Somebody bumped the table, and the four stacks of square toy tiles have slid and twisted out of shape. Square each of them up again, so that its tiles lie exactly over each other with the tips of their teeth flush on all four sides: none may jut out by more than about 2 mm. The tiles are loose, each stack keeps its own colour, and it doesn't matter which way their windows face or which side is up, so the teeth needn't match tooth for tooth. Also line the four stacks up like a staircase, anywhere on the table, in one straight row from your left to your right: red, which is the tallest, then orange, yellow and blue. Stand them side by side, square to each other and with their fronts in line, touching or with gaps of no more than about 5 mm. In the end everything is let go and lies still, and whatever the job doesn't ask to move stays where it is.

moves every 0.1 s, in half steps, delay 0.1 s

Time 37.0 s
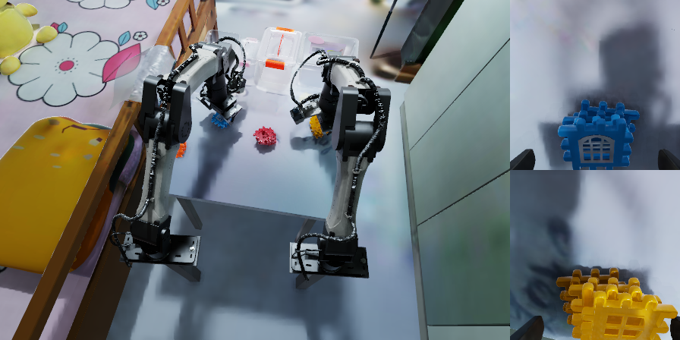C563 R556703397500600502478498597094 L473702405500600499574500433093

R492532497 L504538499
R492530499 L504538499
R492530497494502501500 L506530501
R492528497494502501500 L506528501
R494528497494502501500 L504526501
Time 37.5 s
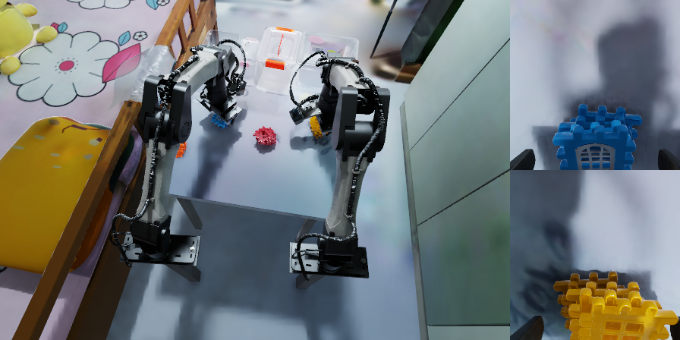C563 R556703398500600502478498597094 L473703405500600499574500432093

R494528497494502501500 L504526501
R494526497 L504526499
R496520497 L504526499
R498508502 L504522499
L504514501
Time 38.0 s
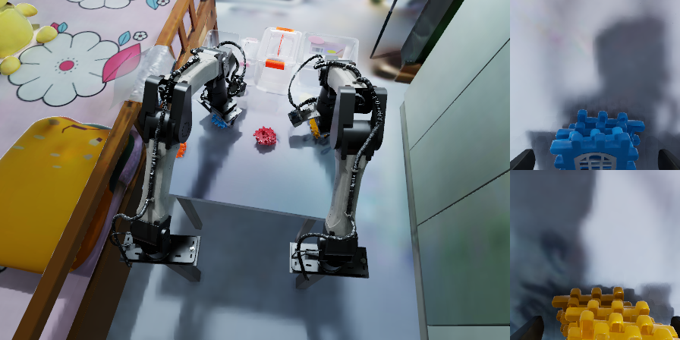C563 R556707397500600499479501598094 L473706404500600499574499432093

L504504501
hold
hold
hold
hold
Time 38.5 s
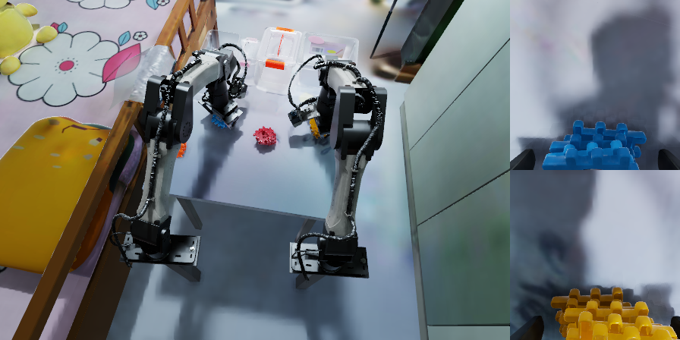C563 R556707397500600499479501598094 L473707405500600499573500432093

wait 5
R500498500502502500461 L500498500500502500462
R500498502502502500461 L500500500500502500462
R500500500500502500479 L500500500500502500479
R500500500500500500500
R500500500
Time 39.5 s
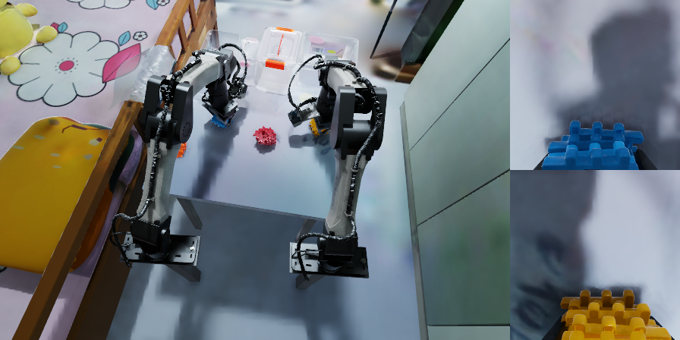C563 R555707397500600499479501598056 L473707405500600499573500432056

hold
hold
hold
R500500500500524500500 L500500500500468500500
R500500500500548500500 L500500500500438500500
R500500500500568500500 L500500500500410500500
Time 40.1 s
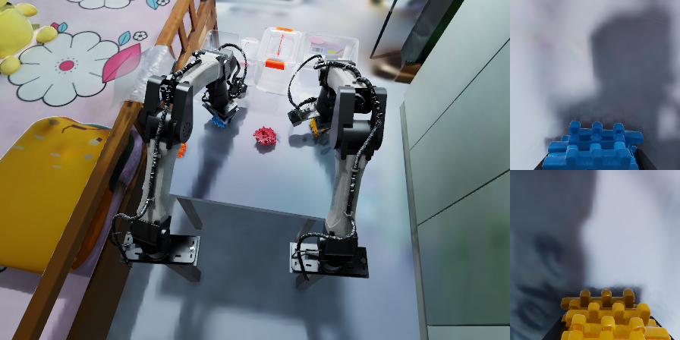C563 R555707397500600499487501599056 L473707405500600499578500438056

R500500500500580500500 L500500500500396500500
R500498500500560500500 L500500500500418500500
R500500498500538500500 L500498500500446500500
R500500500500518500527 L502498500500466500527
R500500498500508500527 L502500500500478500527
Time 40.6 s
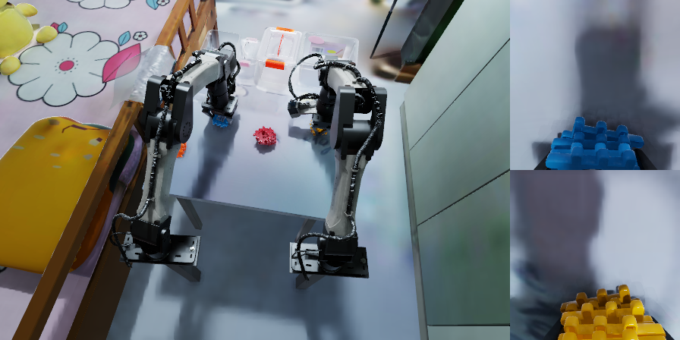C563 R555707397499600499519501598074 L473707405500600499597500474075

R500500500500540500515 L502500500500526500515
R500500500500576500500 L500498500500574500500
R500500500500606500500 L500498500500614500500
R500500498500620500500 L502500500500638500500
R500498500500628500500 L500498500500648500500
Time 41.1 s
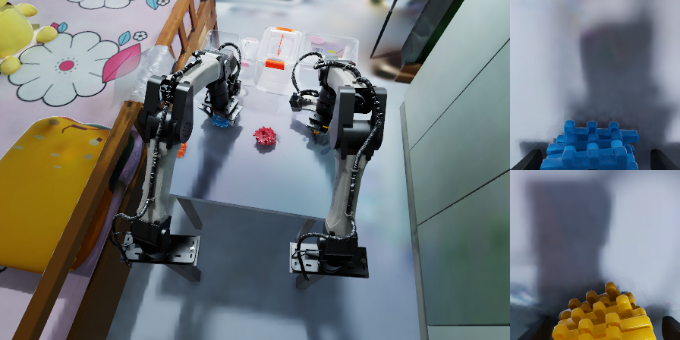C563 R555707397499600500563501578082 L473707404500600499574500433082

R500500498500630500500 L500498500500654500500
R500500498500632500500 L500498500500658500500
R500500498500634500500 L500500500500658500500
R500500498500598498500 L500498500500660500500
R502500498500560498500 L500498500500660500500
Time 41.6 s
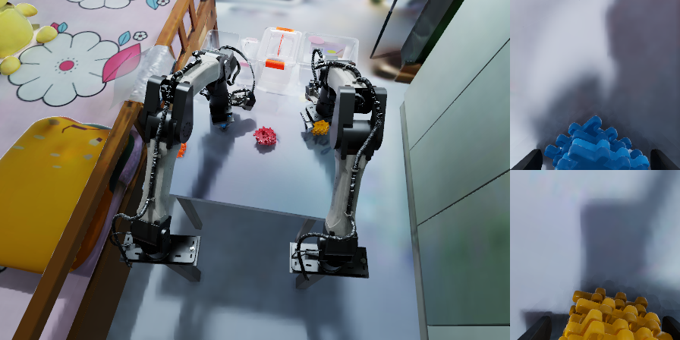C563 R555707397499600500598501520082 L474707405500600499501499400082

R502500498500530498500 L500498500500618500500
R502500498500514498500 L500498500500574500500
R502500498500506498470 L500498500500540500500
R500500498500500498470 L500498502500522500500
R502500498500500498484 L500498500500512500470
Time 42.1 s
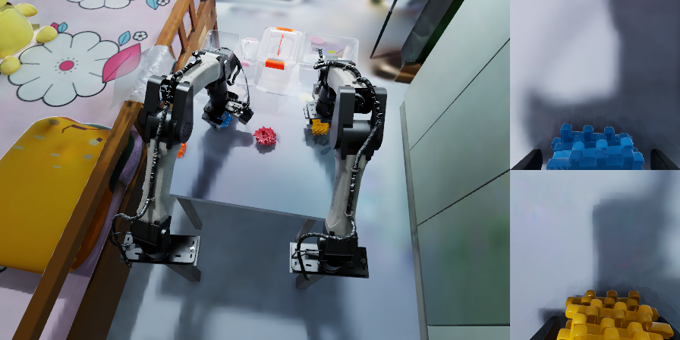C563 R555707397499600500600501507053 L474707405500600499455499411075

L500498500500506500471
L500498500500504500484
L500498500
R502496500500464498500 L500498500
R500496502500430500500
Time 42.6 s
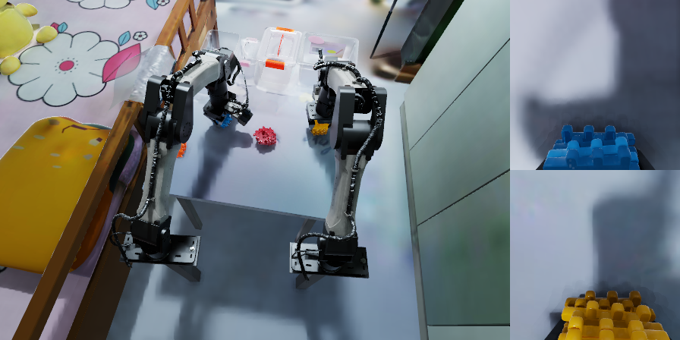C563 R555707397499600500599501513053 L474707405500600499452499412053

R500496502500434500500 L500500500500532500500
R500496502500454500500 L500500500500566500500
R500496502500504500500 L500500500500560500500
R500496502500544500500 L500500500500540500500
R502496500500574500500 L500500500500492500500
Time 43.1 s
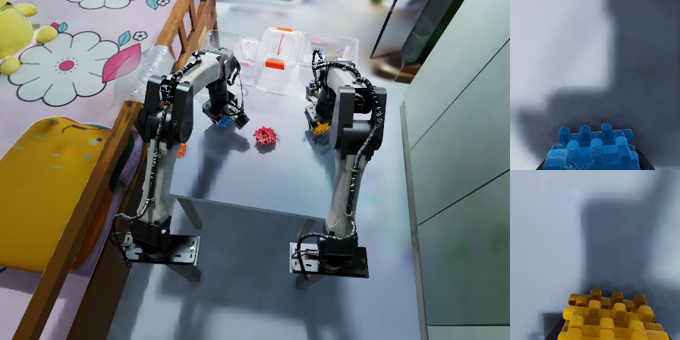C563 R555707397499600500598501521053 L474707405500600499432499427053

R502496502500590498500 L500500500500452500500
R502496500500570498500 L500498502500424500500
R502496502500544498500 L500498502500406500500
R500496502500522500505 L500500500500426500500
R500496502500508500505 L500498500500450500500
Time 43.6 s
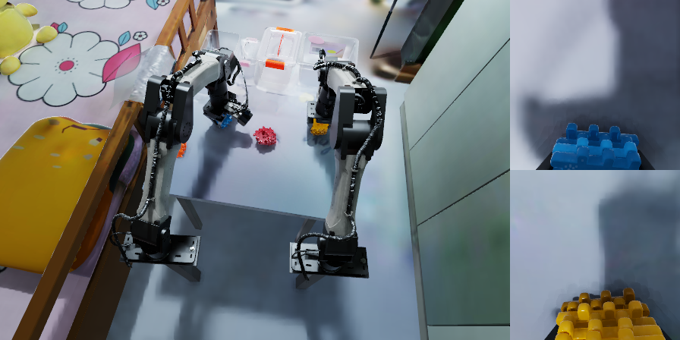C563 R555707397499600500599501489054 L474707405500600499459499409053

R500496502500482500500 L500498500500468500505
R502496502500458500500 L500498500500478500505
R500496502500452500495 L500500500500508500500
R502496502500454500495 L500498502500536500500
R500496502500450500500 L500500500500544500495
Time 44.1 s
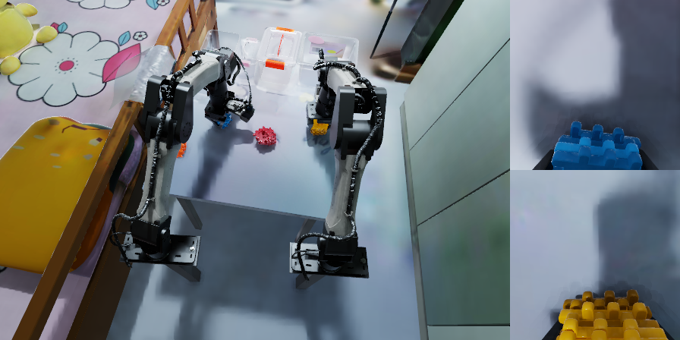C563 R555707397499600500600501503053 L474707405500600499464499407057

R502496502500444500500 L500498500500544500495
R502496502500454500500 L500500500500550500500
R500496502500468500500 L500500500500560500500
R502496502500482500530 L500500500500548500500
R502496500500490500530 L500498502500532500500
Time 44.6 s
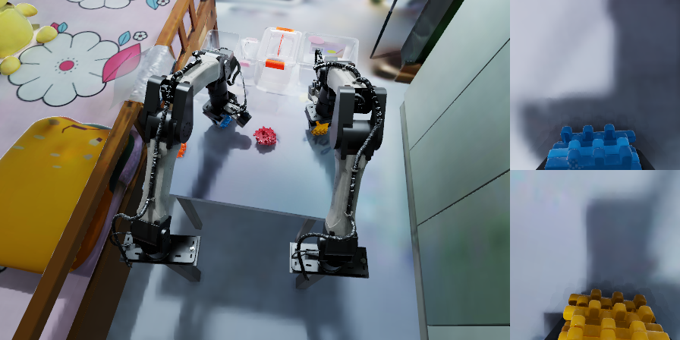C563 R555707397499600500597501524066 L474707405500600499439499421053

R500496502500454500516 L500498502500518500529
R502496502500418500500 L500500502500512500529
R502496502502388500500 L500498500500470500516
R502496502502372500500 L500498500500428500500
R502496502502366500500 L500500500500392500500
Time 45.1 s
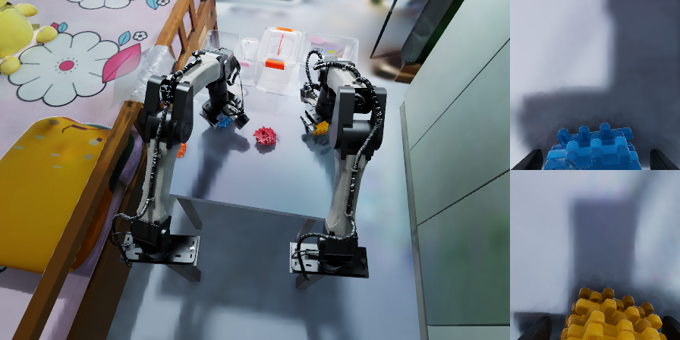C563 R555707397499600499579501562082 L474707405500600499442499418082

R502496500502362498500 L500500500500372500500
R502496500502360498500 L500500500500362500500
R502496500502358498500 L500500500500356500500
R502496500500396498500 L498500500500354500500
R502496498500434498500 L500500500500352500500
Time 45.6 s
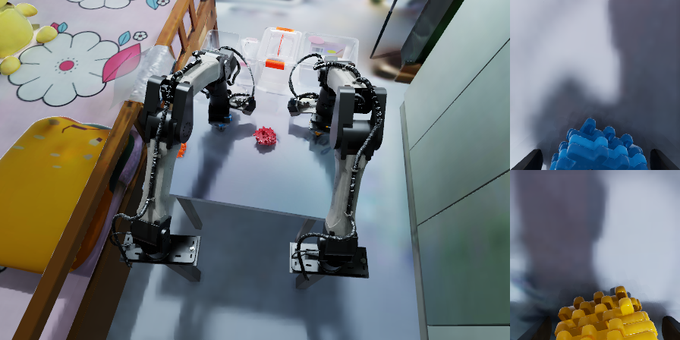C563 R555707397499600500512500599082 L474707405500600499515499401082

R502496498500466498500 L500500500500352500500
R502496498500482500500 L500500500500352500500
R502496498500490500500 L500500500500392500500
R502496498500492500500 L500498500500430500500
R502496498 L500500500500462500500
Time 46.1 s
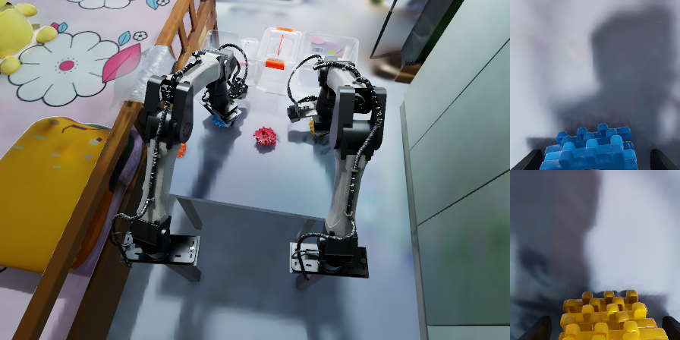C563 R555707397499600500497500600082 L474707405500600499577500437082

R502496498 L500500500500478500500
R502496498 L500500500500486500500
R502496498 L500500500500490500500
R502496498 L500500500500494500500
R500496498
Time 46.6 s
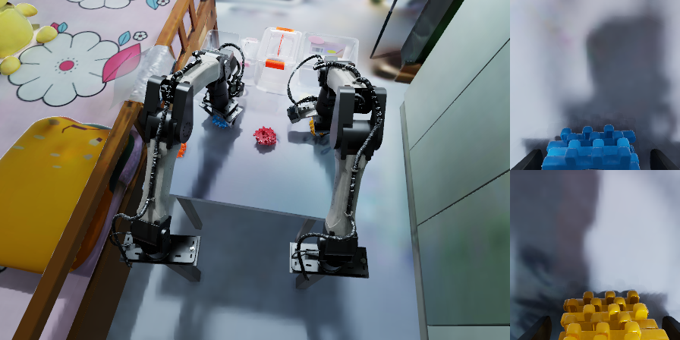C563 R555707397499600500496500600082 L474707405500600499582500443082

R500496498
hold
hold
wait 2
R500498500500492500480 L500500500500492500481
R500500500500482500480 L500500500500484500481
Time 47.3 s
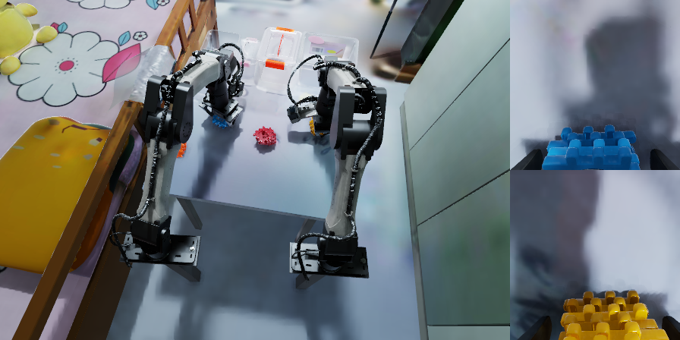C563 R555707397499600500495500600068 L474707405500600499583500445069

R500500500500482500489 L500500500500486500489
R500500500500486500500 L500500500500490500500
R500500500500494500485 L500500500500496500485
R500500500500498500485 L500500500500498500485
R500500500500498500492 L500500500500498500492
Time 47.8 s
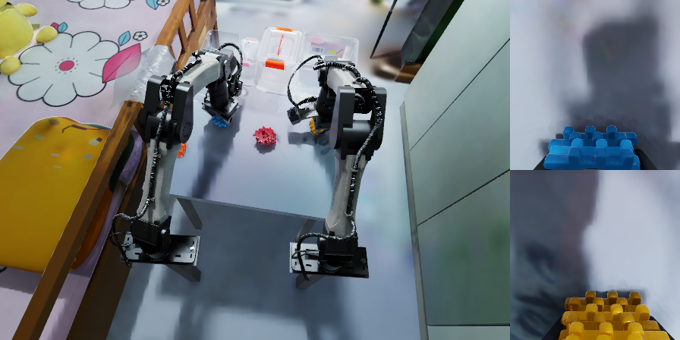C563 R555707397499600500489500599050 L474707405500600499586500448049

R500500500500496500500
R500500500500498500489 L500500500500500500489
R500500500500500500489 L500500500500502500489
R500500500500500500490 L500500500500500500490
R500500500500500500491
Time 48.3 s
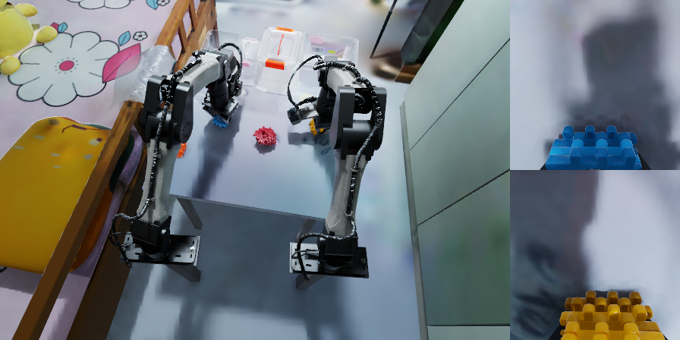C563 R555707397499600500488500599049 L474707405500600499586500449049

R500496500500500500491 L500496500
R500494500 L500494500
R500486500 L500486500
R500480500 L500480500
R500480500 L500480500
R500480502 L502480502
R499480504 L501482504
R499480506 L501484504
R501480506 L501486504
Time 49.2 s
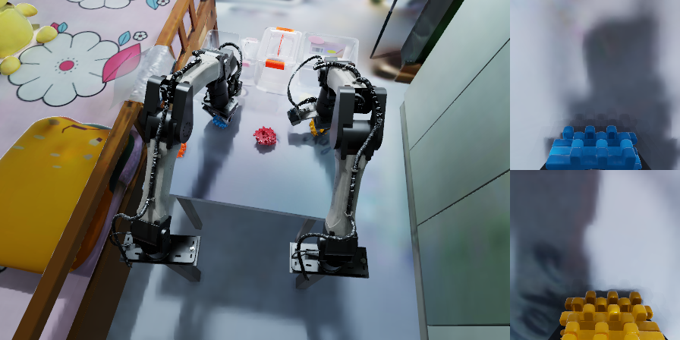C563 R555707396499600498488502599049 L473707404499600498586499449049

R501480506 L501486504
R501484506 L501486504
R499490504 L502490502
R500496502 L502492500
L502494500
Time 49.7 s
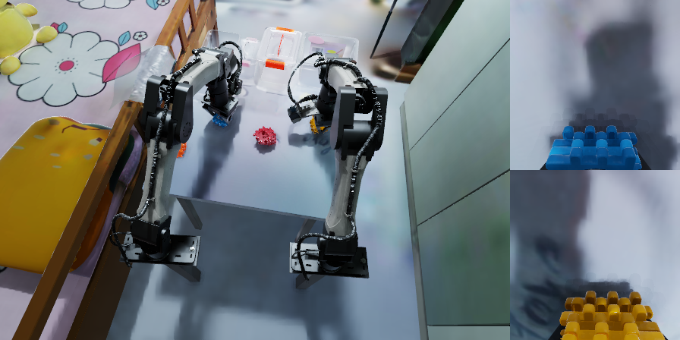C563 R555705397499600500488500599049 L473706404500600498586500449049

L502494502
L502494502
L502494502
L500496502
L500496502
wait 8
L500488500
L500478500
L500462500500510500490
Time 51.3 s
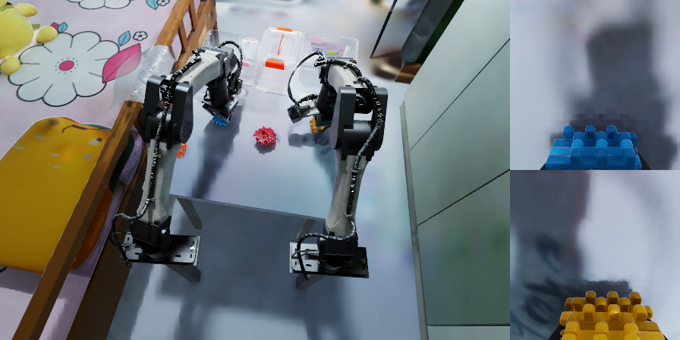C563 R555705397499600500488500599049 L474705404500600499586500449049

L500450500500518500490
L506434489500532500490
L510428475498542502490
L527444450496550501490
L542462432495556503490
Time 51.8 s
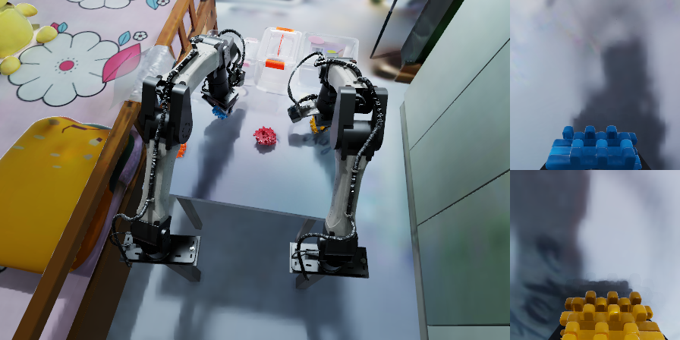C563 R555705397499600500488500599049 L477691403501600502576501435043

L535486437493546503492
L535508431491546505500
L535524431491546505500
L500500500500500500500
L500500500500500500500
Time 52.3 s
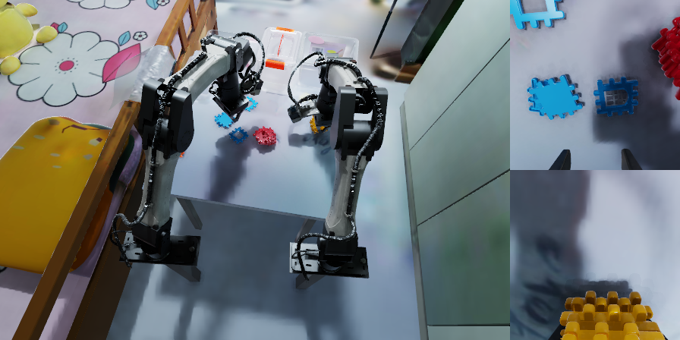C563 R555705397499600500488500599049 L485687393500600501561500420039

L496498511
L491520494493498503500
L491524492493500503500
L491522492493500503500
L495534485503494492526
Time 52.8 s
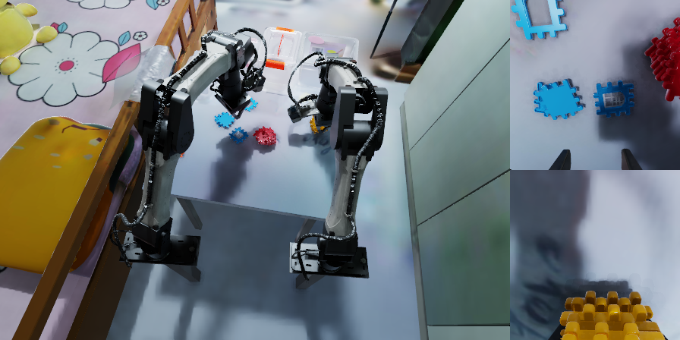C563 R555705397499600500488500599049 L485685395502600503561501421039

L500544480511490482526
L505546481524486470514
L523532506538484458500
L534528524548482450500
L539530531550480448500
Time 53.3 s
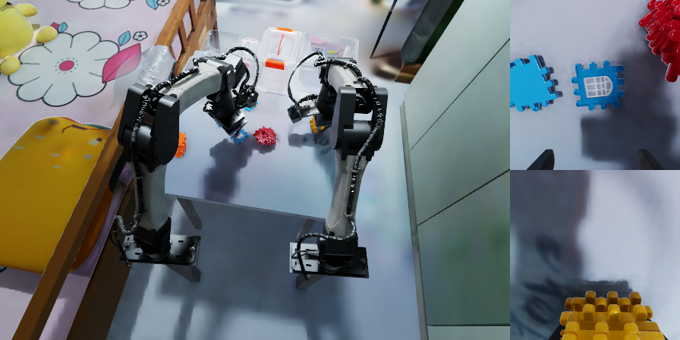C563 R555705397499600500488500599049 L482694384510599510567500425064

L538538535545482451500
L536538539541484454500
L535520545533490463500
L529514544525494472500
L525508541520498479500
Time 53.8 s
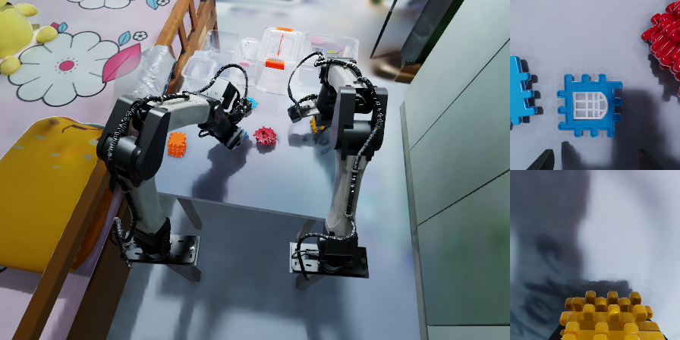C563 R555705397499600500488500599049 L484703384525593527573500431064

L519518530515498484500
L513528519508498487500
L510534512506500491500
L508536510504500491500
L507540507501500492500
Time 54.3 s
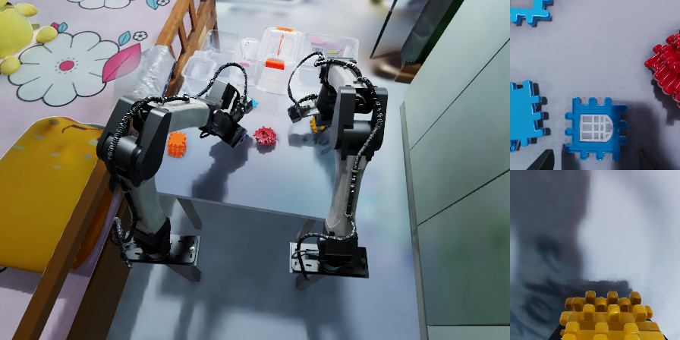C563 R555705397499600500488500599049 L486703387529590533573501432064

L505542505499500494500
L505542505499500494500
L506542503499500494500
L504538503499500494500
L504536503
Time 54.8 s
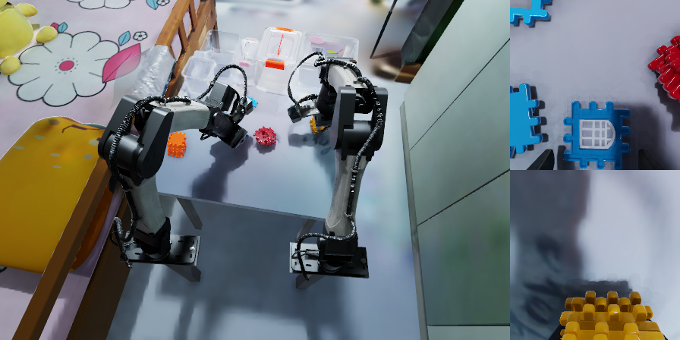C563 R555705397499600500488500599049 L486705388529589534573501432064

L504532503
L504532503
L504534501
L504534501
L504528501
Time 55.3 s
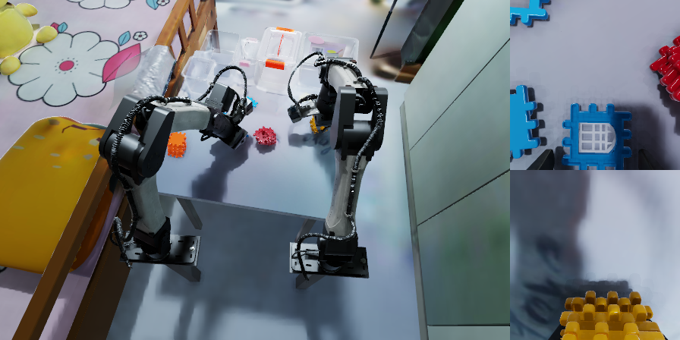C563 R555705397499600500488500599049 L486707388531589534574500432064

L504516503
L501516496
L497516491
L494516487493500503500
L495516485491500503500
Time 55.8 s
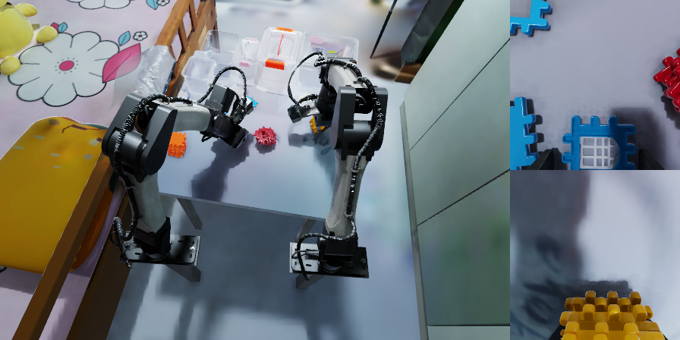C563 R555705397499600500488500599049 L487707390533587536573500432064

L493516484491500503500
L493516484491500505500
L493516484493500505500
L493516484493500505500
L493516484493500505500
L496516487491500505500
L498516487491500505500
L498516487493502505478
